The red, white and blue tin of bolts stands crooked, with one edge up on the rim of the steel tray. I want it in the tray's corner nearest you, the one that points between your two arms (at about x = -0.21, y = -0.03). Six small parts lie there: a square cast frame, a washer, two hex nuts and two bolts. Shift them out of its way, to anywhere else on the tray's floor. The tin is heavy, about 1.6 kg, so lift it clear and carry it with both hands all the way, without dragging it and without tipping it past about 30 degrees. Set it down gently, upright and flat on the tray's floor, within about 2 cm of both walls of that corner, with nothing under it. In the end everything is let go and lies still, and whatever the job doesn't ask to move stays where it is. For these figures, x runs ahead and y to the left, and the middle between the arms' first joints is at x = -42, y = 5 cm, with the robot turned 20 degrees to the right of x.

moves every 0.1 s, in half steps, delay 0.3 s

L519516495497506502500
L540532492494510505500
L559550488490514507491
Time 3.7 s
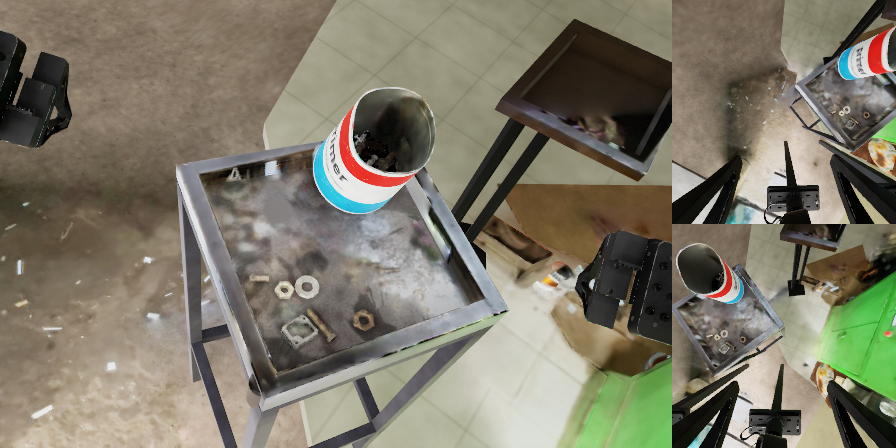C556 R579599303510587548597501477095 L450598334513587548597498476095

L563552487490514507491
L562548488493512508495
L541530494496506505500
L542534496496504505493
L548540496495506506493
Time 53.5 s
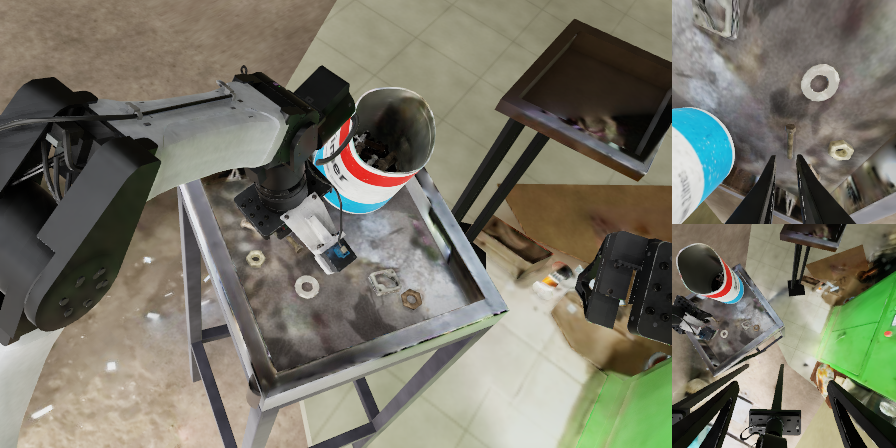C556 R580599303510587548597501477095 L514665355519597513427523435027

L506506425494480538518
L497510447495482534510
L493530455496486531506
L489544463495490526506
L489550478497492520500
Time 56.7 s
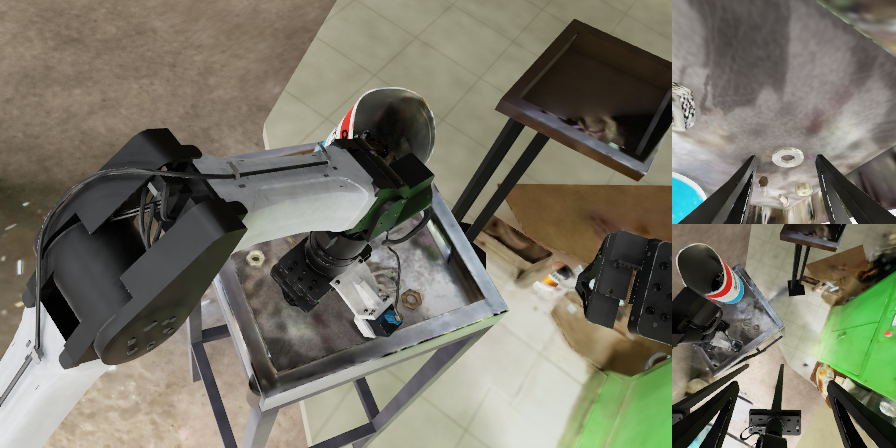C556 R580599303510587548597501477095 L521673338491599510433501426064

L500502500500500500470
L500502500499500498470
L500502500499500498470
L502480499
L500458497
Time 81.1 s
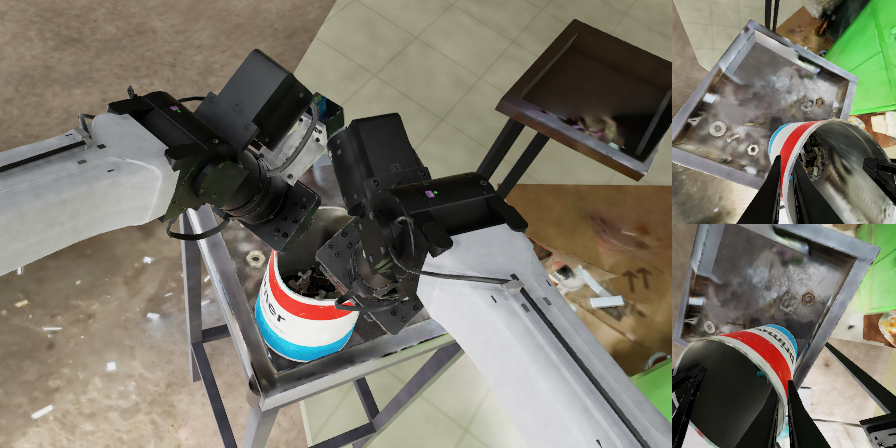C556 R531639320508595529573514433011 L515640340551581529571479433013

R504516505497498490490 L504522509
R502516503498498491490 L503522508
R501516502497496492490 L502520506
R501514502497496492490 L501520504
R501514502495496494490 L501520504
R501514502495496494490 L501520504
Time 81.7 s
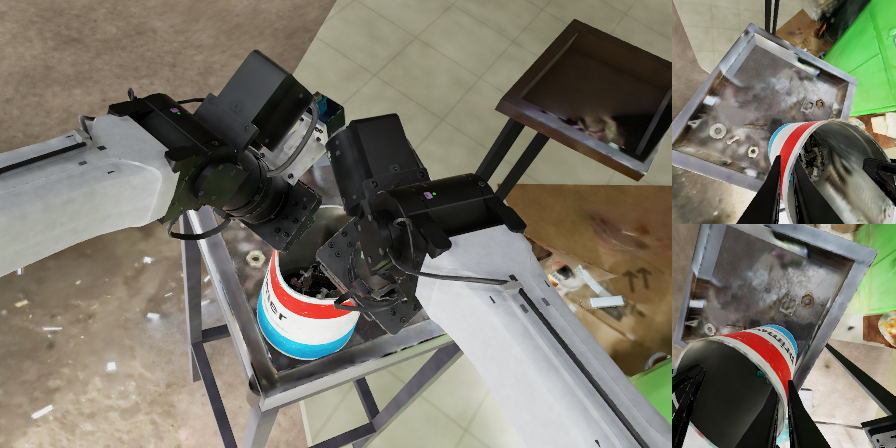C556 R532639321509595530572514432011 L515640340552580530571480432013

R501514502496494495490 L500520503
R500514500496494495490 L500520503
R500514500495494496490 L500520503
R500512500495494496490 L500520503
R499512498495494496490 L500520503498504504490
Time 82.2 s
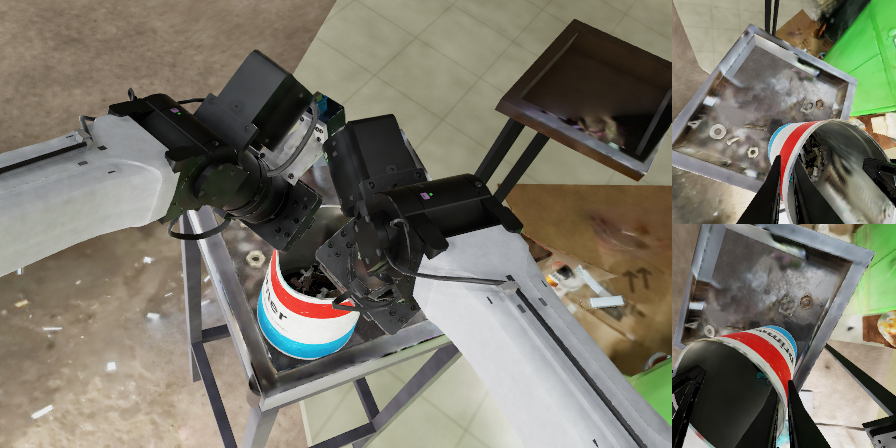C556 R532639321511595530572514432011 L515640340552580530571479432013

R498512497494494499490 L498520501499504506490
R496512495494494499490 L499520498499506506490
R496510495494494499490 L499518498499506506490
R498510494494494499490 L499518498499506506490
R492510489494494499538 L485518487499506506535
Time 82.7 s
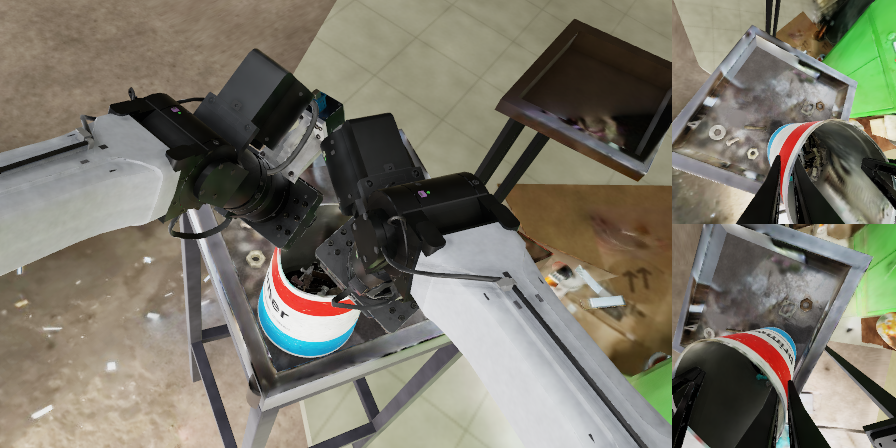C556 R532639322512594531572513431011 L516640341552580530571478433014

R484510482494494499538 L472518473499506506535
R489512476490492497528 L471518469499508508526
R504514452481488492500 L477516450497516515500
R502494446478484491500 L472484443498518517500
R498470441477484490500 L464462437499520518500
R493426438477482490500 L451422426499520518500
R490392434479482489500 L444392420497520520500
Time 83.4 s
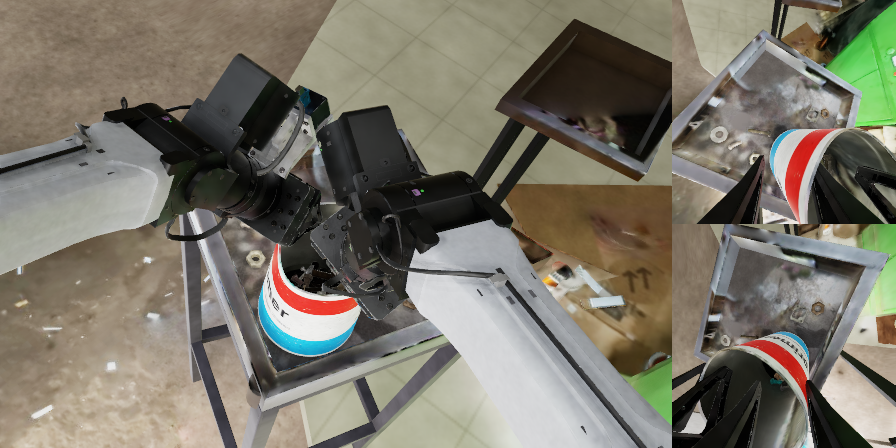C556 R530639326510592537567521429048 L515642344554577534574475438047

R508382418479482489500 L435380441497520520500
R533392392475482487500 L426392459494522522500
R565442367461484479500 L425436464488524527500
R563478371460484478500 L445488444483528528500
R565484380463484478500 L459518436479532529500
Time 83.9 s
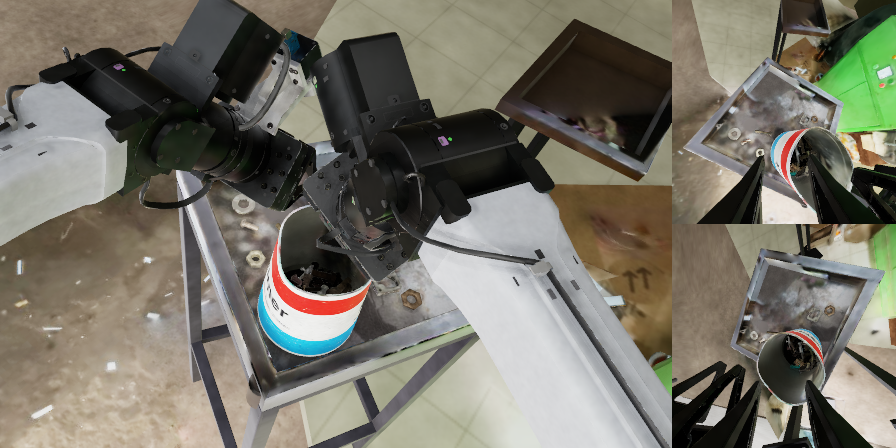C556 R525618328505589544566530432049 L510621346556572540576475439047

R552496397466484478500 L471532426479532529500
R545500410468482481500 L478522431484530525500
R537504419471482482500 L485516428489530521500
R535506423471482482500 L488516428489530521500
R533506425474482482500 L488516431490528520500
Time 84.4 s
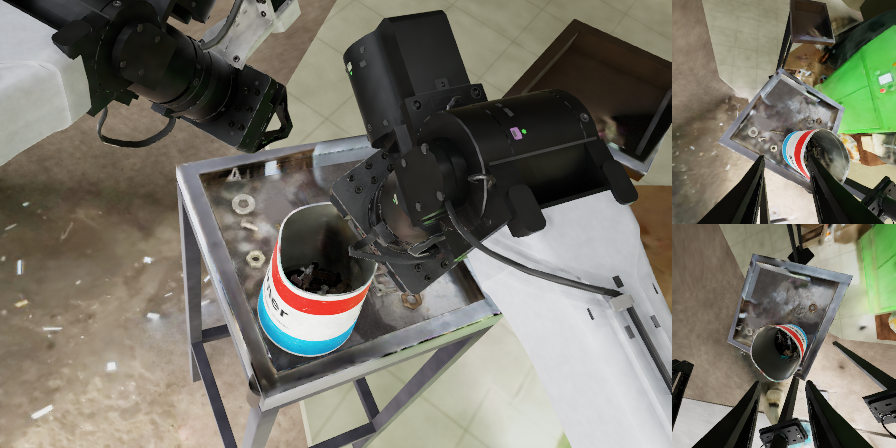C556 R529610320507591540566526429049 L502612351554574540577476441047

R533504425474482482500 L489514433490528520500
R531506431475482484500 L489516436489526518500
R527512439475484484500 L486514443491522517500
R522518450475488487500 L488514451491518514500
R517520459477492487500 L487512460491512512500
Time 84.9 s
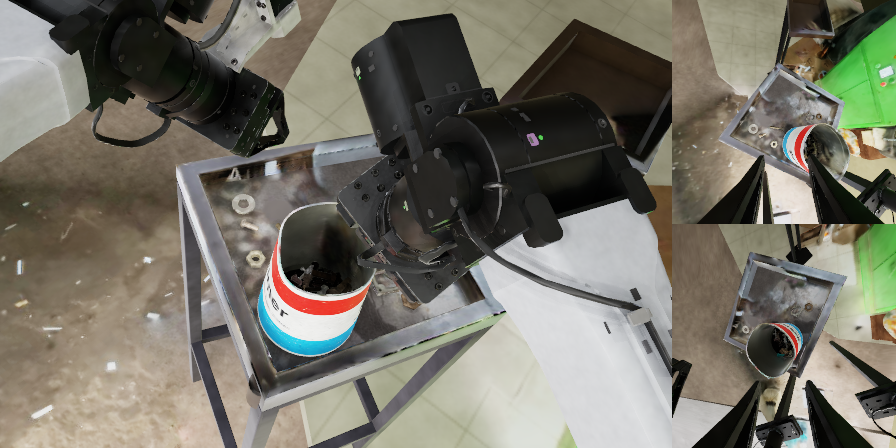C556 R531609317507592539568524431049 L501613349553576537575477438047

R514518469481496492500 L487508470493508508500
R509514478486500495500 L490508480495504506500
R505510486492502496500 L493506488495502504500
R502508493 L496506495
R500506500 L499504498
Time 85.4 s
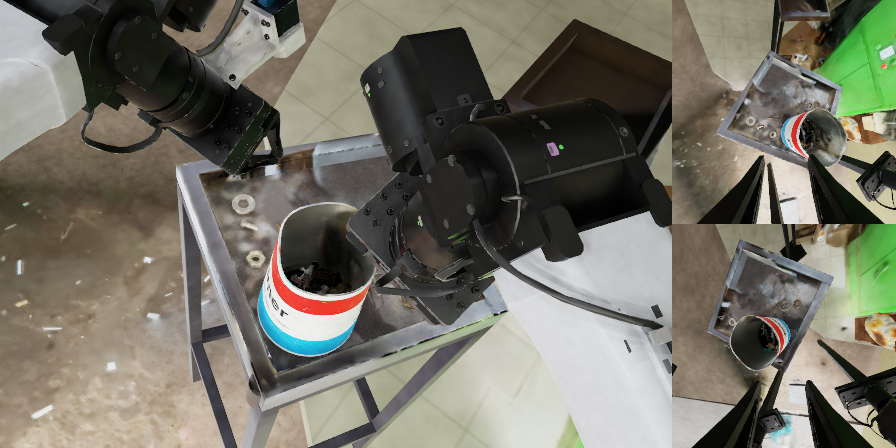C556 R533610311510594532573515434049 L500614343552580531571480433047

R498506501
R500504503 L501502504
R500504503 L501500504
R500504503 L501502504
hold
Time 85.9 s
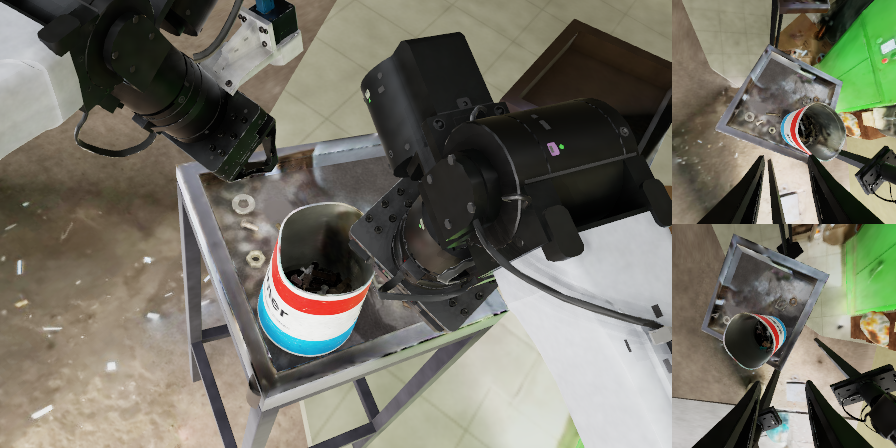C556 R534610310511595530573513433049 L500614342551581529571480432047

L501500504
hold
hold
hold
hold
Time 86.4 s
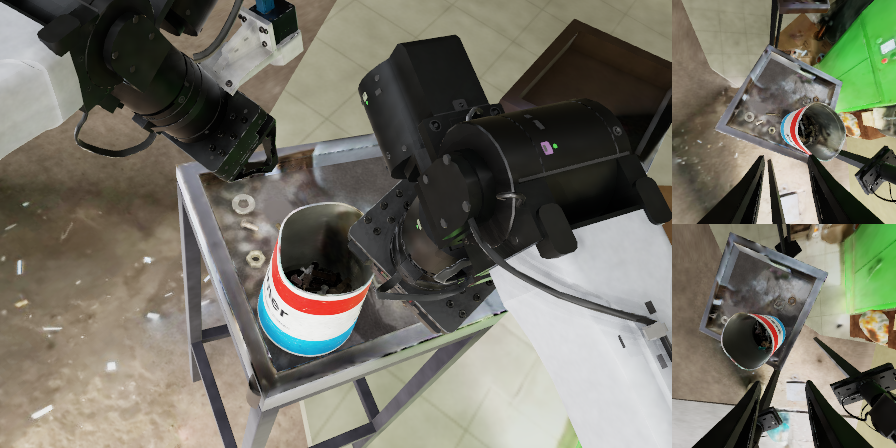C556 R534611310511595529573512432049 L500614342551581529571480432047

hold
hold
hold
hold
hold
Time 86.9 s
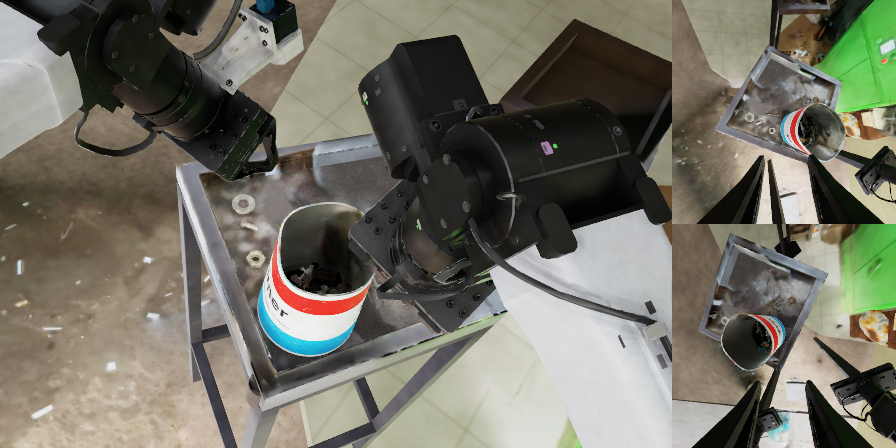C556 R534611310512595529573512432049 L500614342551581529571480432047

hold
hold
hold
hold
hold
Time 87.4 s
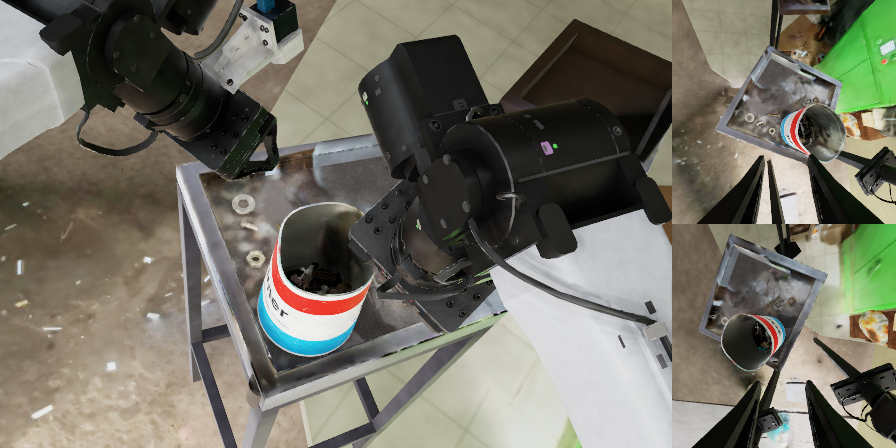C556 R534611310512595529573512432049 L500614342551581529571480432047

done
